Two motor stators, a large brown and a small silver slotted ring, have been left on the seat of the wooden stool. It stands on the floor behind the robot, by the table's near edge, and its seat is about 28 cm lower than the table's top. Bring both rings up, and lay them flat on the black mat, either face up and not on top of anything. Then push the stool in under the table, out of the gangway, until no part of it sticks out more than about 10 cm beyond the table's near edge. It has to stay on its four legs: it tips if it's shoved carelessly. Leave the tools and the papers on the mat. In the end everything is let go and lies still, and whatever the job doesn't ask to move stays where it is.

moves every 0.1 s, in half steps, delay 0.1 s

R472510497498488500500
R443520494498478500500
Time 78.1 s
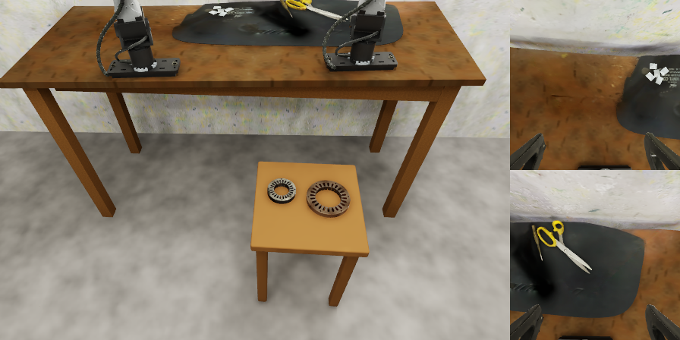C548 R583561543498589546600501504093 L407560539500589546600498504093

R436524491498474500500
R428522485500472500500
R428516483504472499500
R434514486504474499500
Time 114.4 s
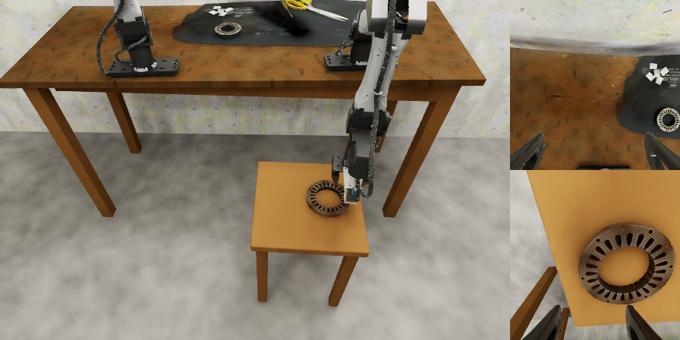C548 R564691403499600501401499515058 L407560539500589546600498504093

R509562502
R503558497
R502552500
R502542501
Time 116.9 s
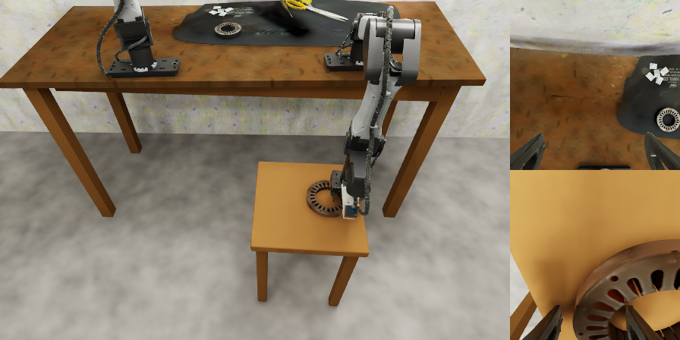C548 R566707403499600502401499513050 L407560539500589546600498504093

R500500500500500500460
R498500500500500500473
R498500500500500500473
R498500500500500500473
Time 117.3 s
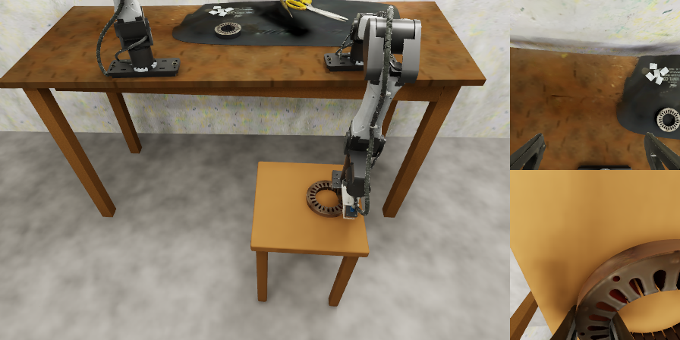C548 R566707403500600502401500513028 L407560539500589546600498504093

R498488500
R498476500
R498446500
R497416497
R496420493
R489434474495502505490
R484458463491502506490
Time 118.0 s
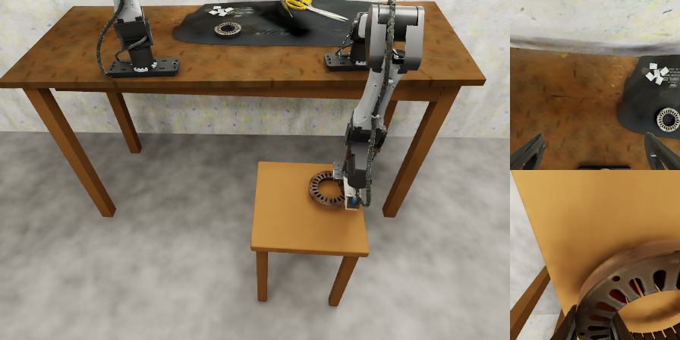C548 R568701408503600506401502512028 L407560539500589546600498504093

R485468465491502506490
R486468469493502506490
R486468469493502506490
R486470470493500506490
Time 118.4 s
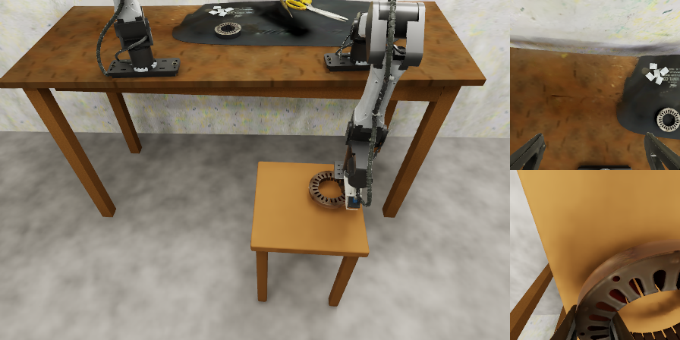C548 R568700407503600505401502512028 L407560539500589546600498504093

R487478474493500506490
R488488485495502505490
R491498496
R495502503
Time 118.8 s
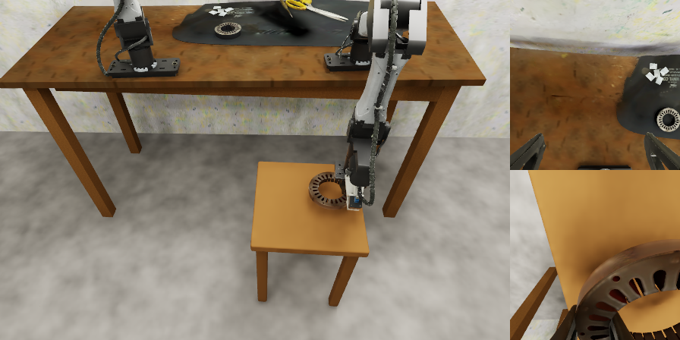C548 R567697403502600502401501512028 L407560539500589546600498504093

R497502503
hold
hold
hold
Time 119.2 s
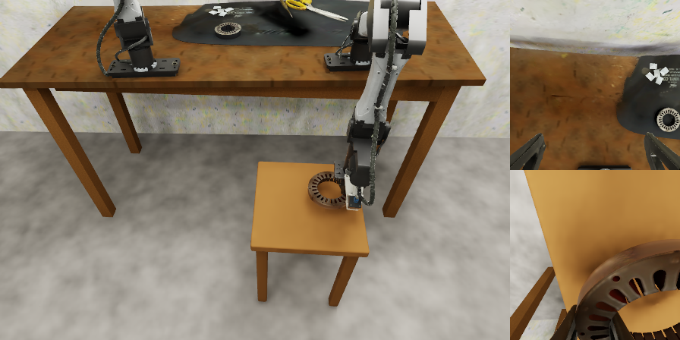C548 R566697403501600502401500512028 L407560539500589546600498504093

R498470500
R494440501
R486410501500504500490
R479394497498508500490
R470394497498512500490
R468398506502514500490
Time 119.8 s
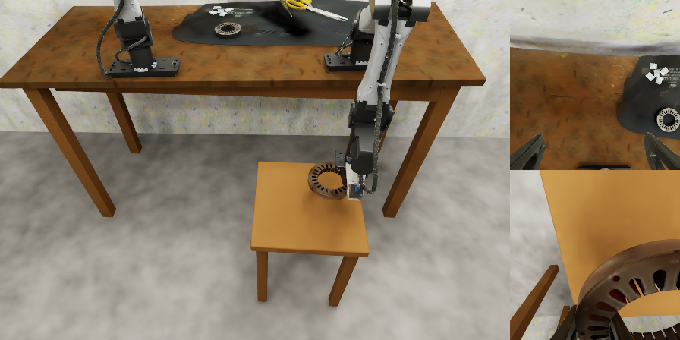C548 R564681401500600499401500515028 L407560539500589546600498504093

R468402519506514499490
R467404525510514498490
R466402527510514498490
R465402525508516498490
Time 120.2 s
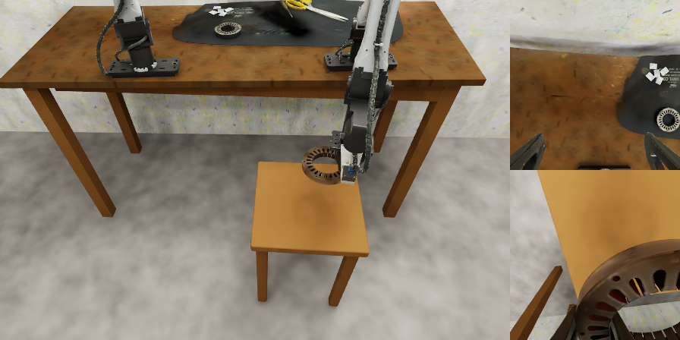C548 R559667401500600499402500522028 L407560539500589546600498504093

R464402519506516499490
R462400512504516499490
R456398507502516500490
R454394505502518500490
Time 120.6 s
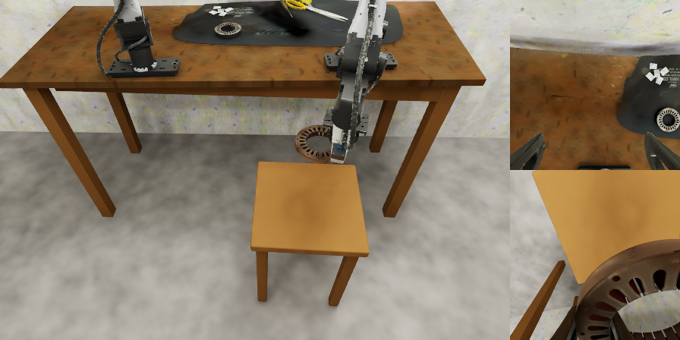C548 R553653405501600502405500530028 L407560539500589546600498504093

R447394511500520500490
R444392516502522500490
R435392527502528500490
R428390535502532500490
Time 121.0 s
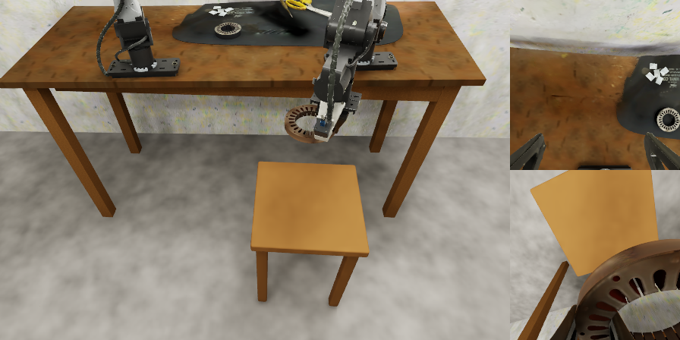C548 R545638407501600501409500541028 L407560539500589546600498504093

R420396549502536500490
R414400559502540500490
R421420563502540500490
R431438563500536500490
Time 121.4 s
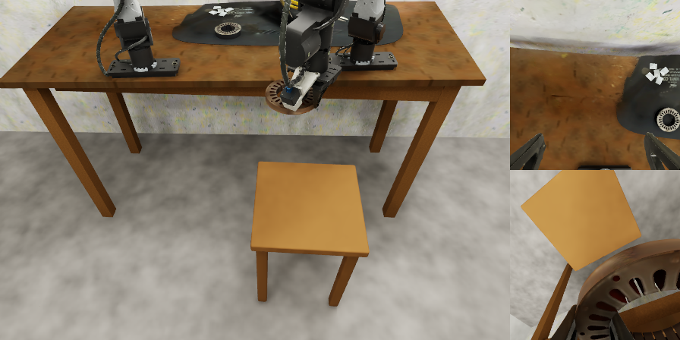C548 R531624414501600502420500559028 L407560539500589546600498504093

R449454552500528500490
R455460551498528500490
R451458552496530501490
R450458546493528504490
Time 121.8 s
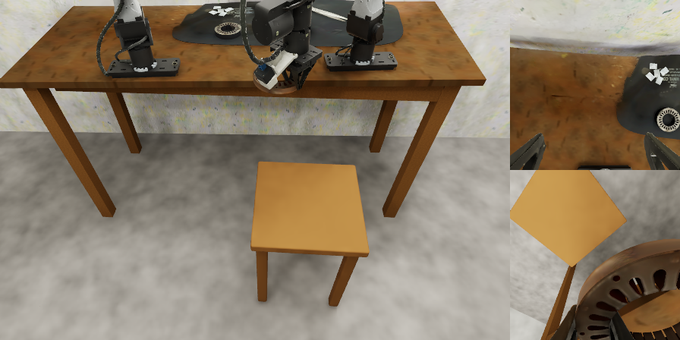C548 R523620425503600505432499573028 L407560539500589546600498504093

R452458553493530506490
R459460558493530506490
R466464552495526505490
R474468560495528503490
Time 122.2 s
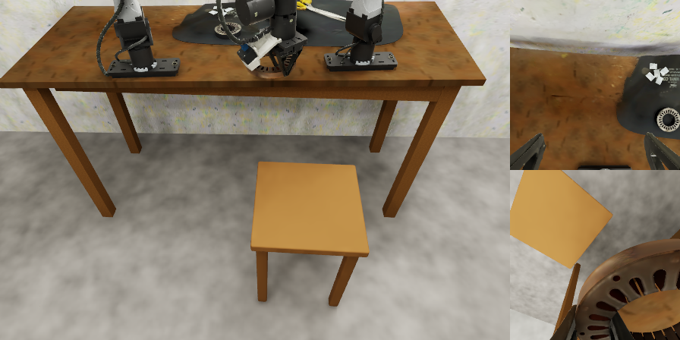C548 R517617436503600503446499584028 L407560539500589546600498504093

R480472567497530503490
R485476562497528503490
R497482569496530501490
R510488572498530500490
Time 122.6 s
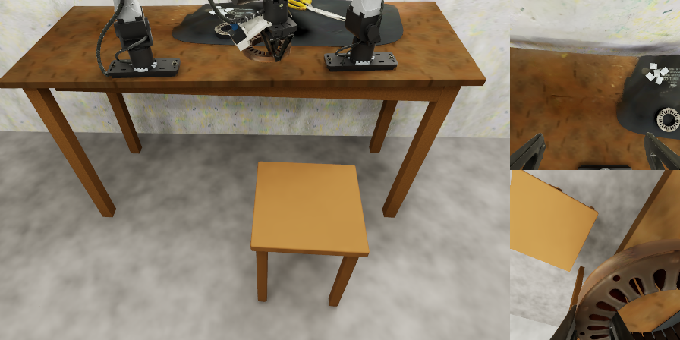C548 R513614447502600502460499592028 L407560539500589546600498504093

R512492565498526500490
R515492568498530500490
R511492569496532501490
R508492556497528503490
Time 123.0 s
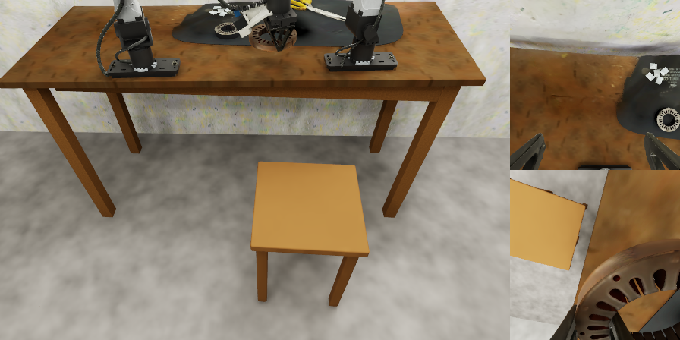C548 R515613459503600502476499597028 L407560539500589546600498504093

R509492562496530501490
R510492564496532501490
R505494546496526501490
R506494556498530500490
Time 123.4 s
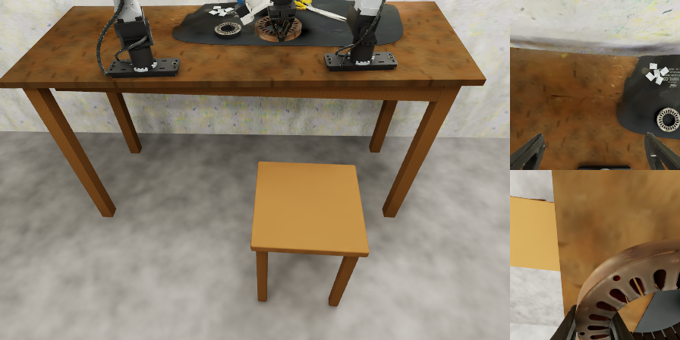C548 R517613472502600501498499600028 L407560539500589546600498504093

R505496561498532500490
R498496573497538503490
R493498586499544502490
R490498558499528502490
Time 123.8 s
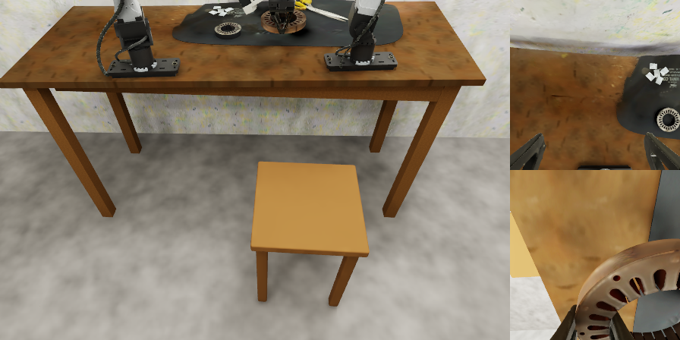C548 R519613482503600501514499599028 L407560539500589546600498504093

R479498557499526502490
R469500566499526504490
R462500563497526505490
R457500577500528506490
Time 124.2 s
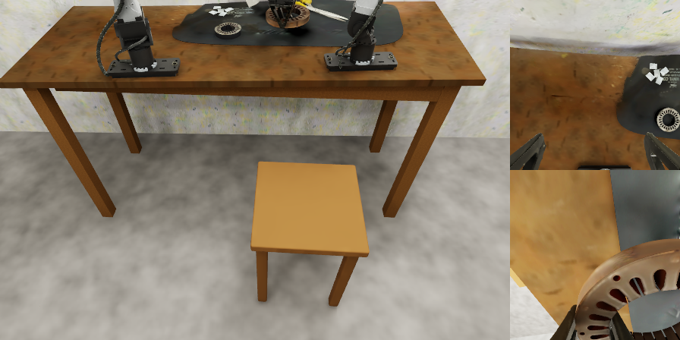C548 R520614492505600500530498595028 L407560539500589546600498504093

R454502580500526508490
R453504584500526508490
R459522584500526508490
R464538579500524506490
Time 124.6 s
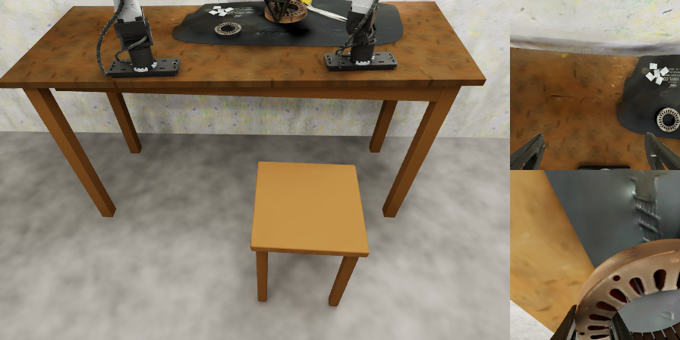C548 R517616504505600499545498589028 L407560539500589546600498504093

R468548570500520506490
R470534551500512506490
R468534537502508508490
R471534524502504510490
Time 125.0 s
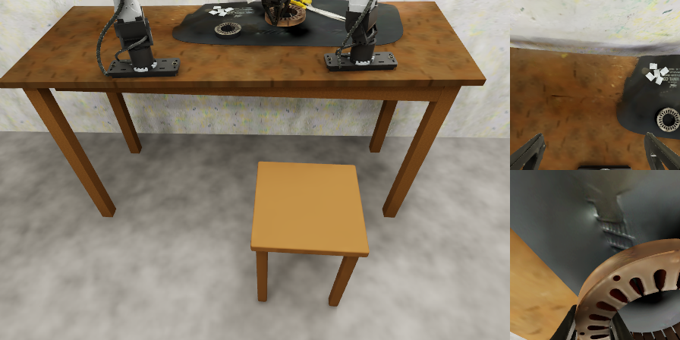C548 R516623512505600498554498584028 L407560539500589546600498504093

R474540519502502508490
R483544515
R489542513499504502490
R487532514
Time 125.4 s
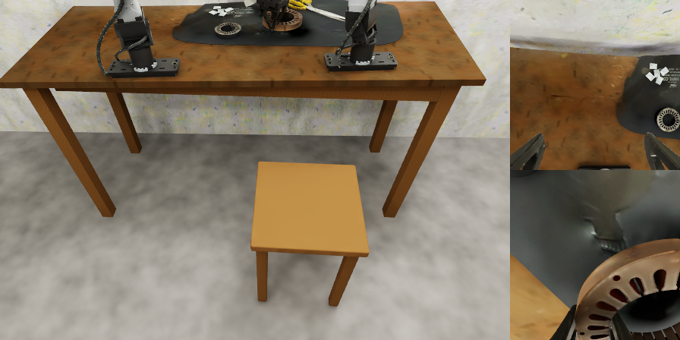C548 R514627514503600500555498584028 L407560539500589546600498504093

R486526512
R486524510
R488528509
R489530507
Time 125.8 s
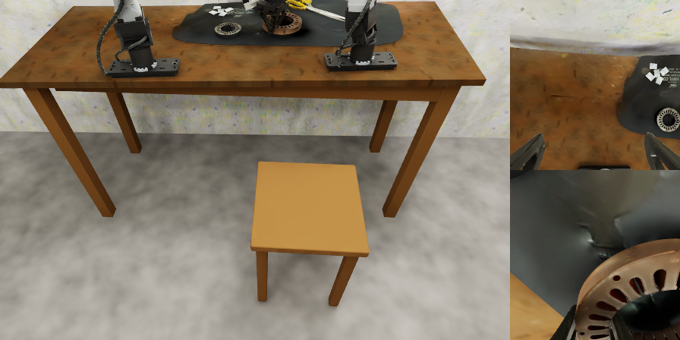C548 R514630515502600501555498583028 L407560539500589546600498504093

R491528506
R491522506
R489516507
R489512507
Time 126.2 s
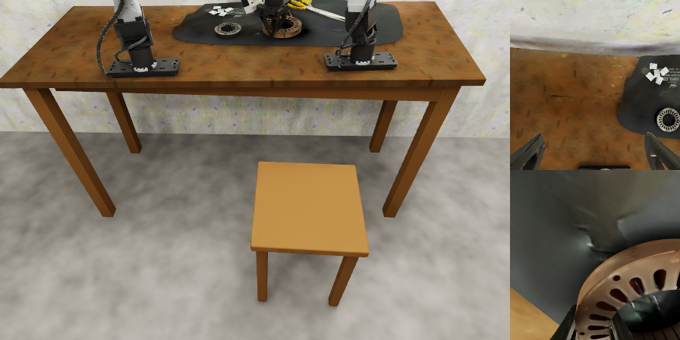C548 R514632515502600500555498583028 L407560539500589546600498504093

R489512507
R491512506
R491512506
R493508504
